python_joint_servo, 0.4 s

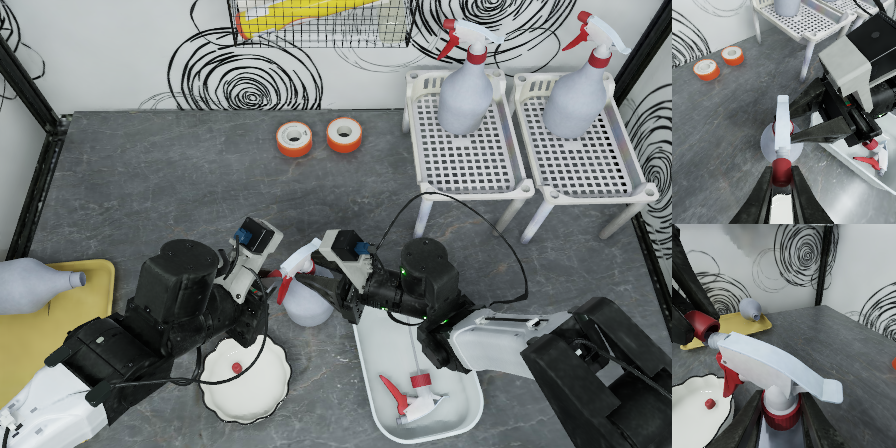R joints 33 106 42 53 -36 -6, 330 33 152, 33 93 -16, 94 -34 -2, 32. L joints -36 69 50 -19 4 1, 285 81 212, 61 -52 -60, -63 -78 3, 16. Camera 6 1 845, 50 -1 -87, -2 -100 0
right.servo_j([0.577, 1.850, 0.727, 0.933, -0.621, -0.102])
right.gripper.move(0.032)
left.servo_j([-0.631, 1.199, 0.866, -0.326, 0.071, 0.014])
left.gripper.move(0.016)

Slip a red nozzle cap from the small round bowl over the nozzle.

right.servo_j([0.579, 1.850, 0.726, 0.933, -0.622, -0.101])
right.gripper.move(0.025)
left.servo_j([-0.641, 1.229, 0.800, -0.231, 0.066, 0.009])
left.gripper.move(0.009)
